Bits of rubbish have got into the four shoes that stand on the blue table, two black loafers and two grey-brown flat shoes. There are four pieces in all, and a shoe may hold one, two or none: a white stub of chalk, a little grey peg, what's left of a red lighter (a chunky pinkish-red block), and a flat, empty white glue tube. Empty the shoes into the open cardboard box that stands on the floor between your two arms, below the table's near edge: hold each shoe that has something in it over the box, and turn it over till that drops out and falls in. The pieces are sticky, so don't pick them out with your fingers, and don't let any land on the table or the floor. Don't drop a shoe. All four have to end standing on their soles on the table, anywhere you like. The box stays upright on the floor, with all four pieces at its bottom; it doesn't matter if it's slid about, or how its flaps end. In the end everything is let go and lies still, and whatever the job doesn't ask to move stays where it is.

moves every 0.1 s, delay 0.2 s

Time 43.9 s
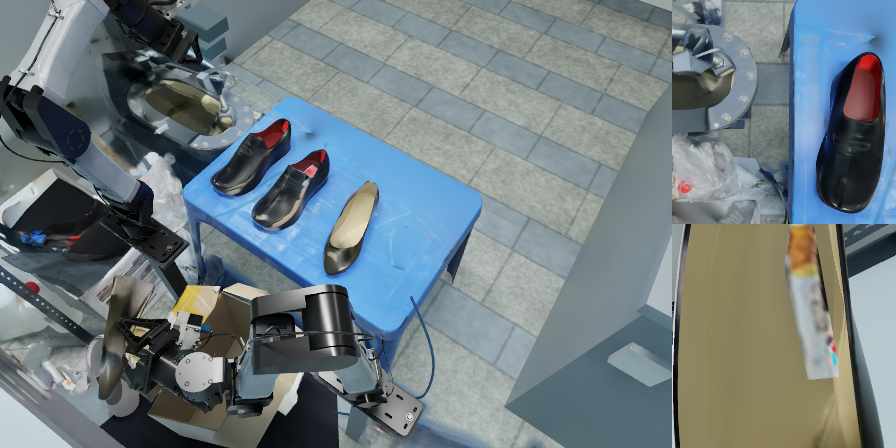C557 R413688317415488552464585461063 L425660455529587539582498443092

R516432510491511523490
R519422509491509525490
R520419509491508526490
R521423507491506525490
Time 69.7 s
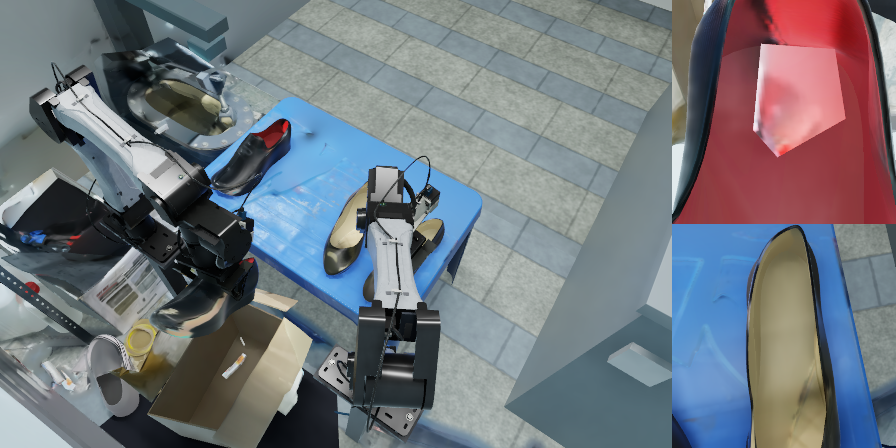C557 R540708371537586535570499428091 L449704338508596474588481456083

L473482466483502500490
L477481471484501500490
L480481474484501500490
L481480475485501500490
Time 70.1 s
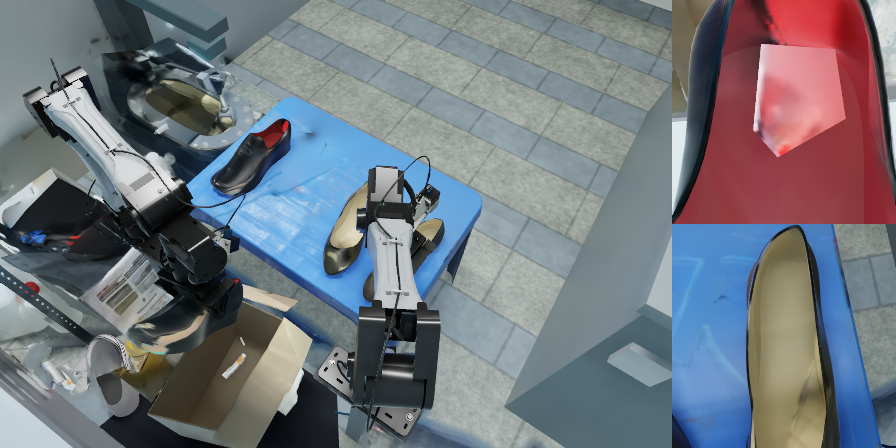C557 R540708371537586535570499428091 L442706331507594466587478455083

L482479477485501500490
L484478479486501500490
L486478481487501500490
L488478482487502499490
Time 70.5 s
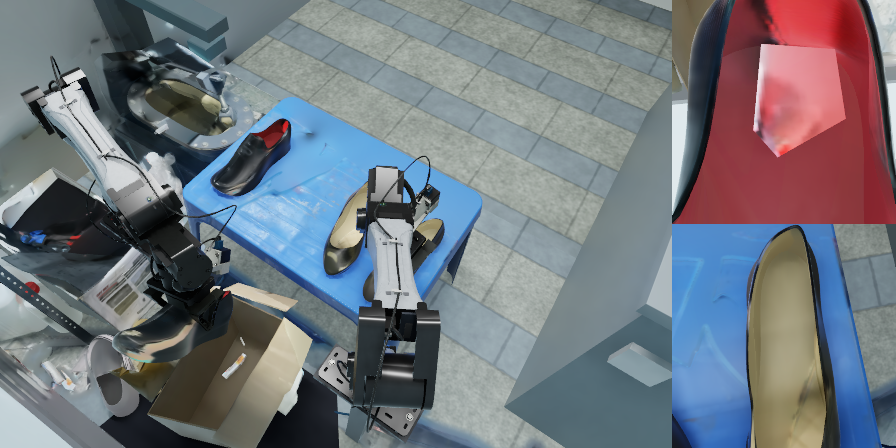C557 R540708371537586535570499428091 L438707326505592460586476456083

L489478482488502499490
L489477482488502499490
L489476482487502499490
L491476484488501499490
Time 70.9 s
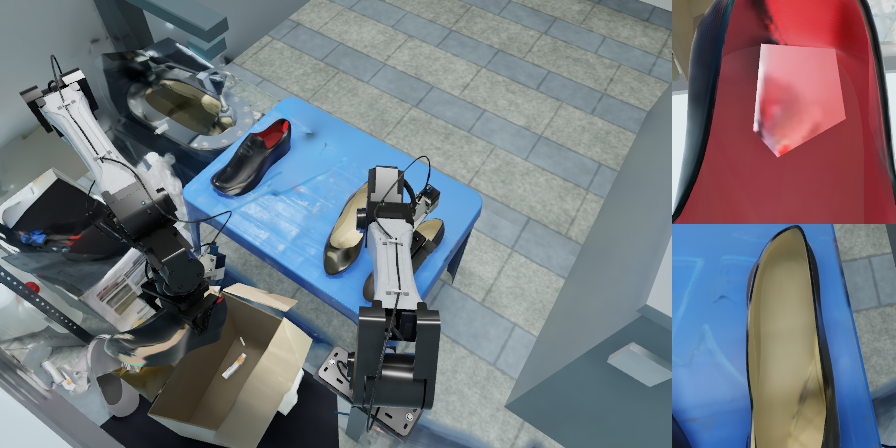C557 R540708371537586535570499428091 L435708324505590457586475456083

L492476487489501500490
L494476487490501499490
L495476488490501499490
L495476488490501499490
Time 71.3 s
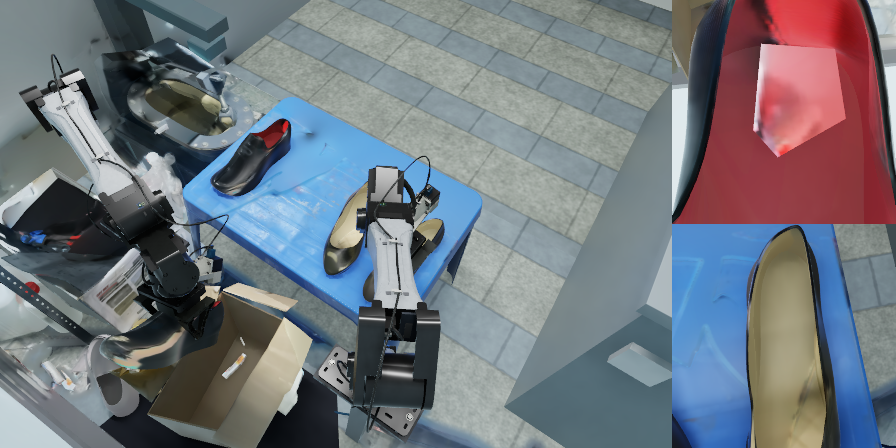C557 R540708371537586535570499428091 L434708323504590456586475456083

L496476488490501499490
L496479490491501499490
L498484492494501499490
L500490494496501499490
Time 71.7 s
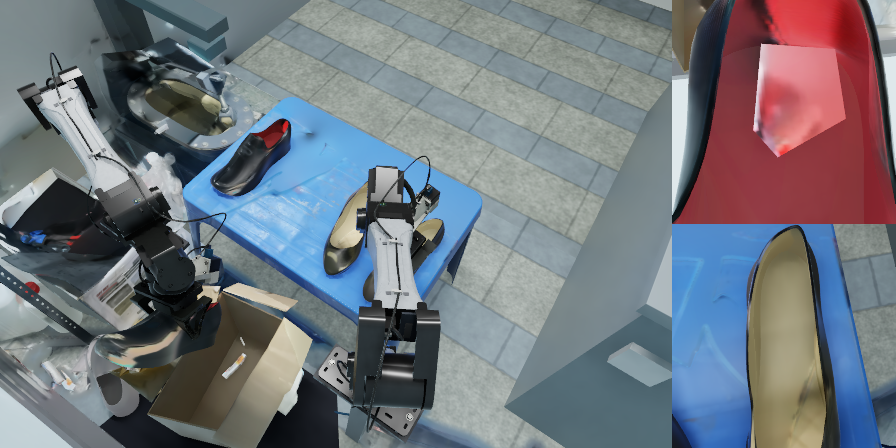C557 R540708371537586535570499428091 L433704321504587451586471457083

L502493496
L503494497
L503494497
L503495497
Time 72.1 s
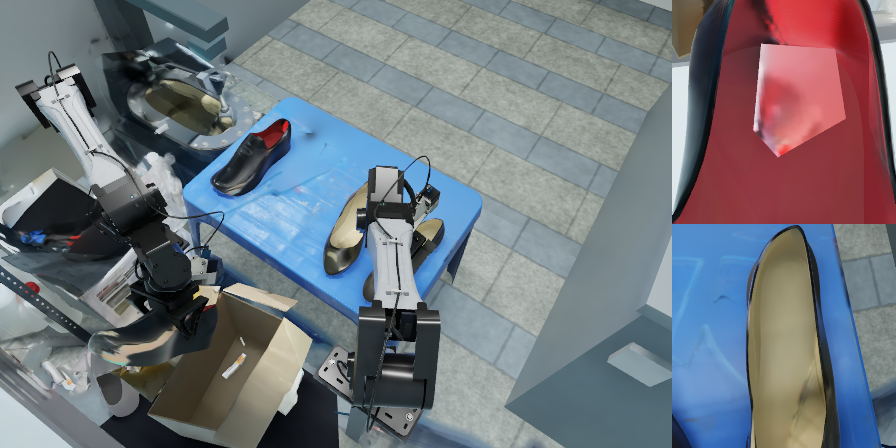C557 R540708371537586535570499428091 L432703321504586449586471457083

L503495498
L502498499
hold
hold
